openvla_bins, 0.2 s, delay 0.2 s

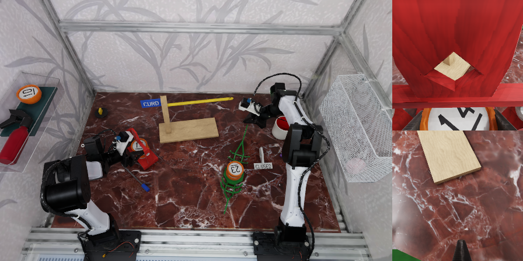R 228 -42 1068, -65 30 70, 22 -80 55, 0. L -246 69 989, 72 -32 62, 65 63 -43, 68. Camera 945, 1 -57 -82

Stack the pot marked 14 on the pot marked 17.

128 128 128 128 128 128 0 128 129 129 127 128 128 152
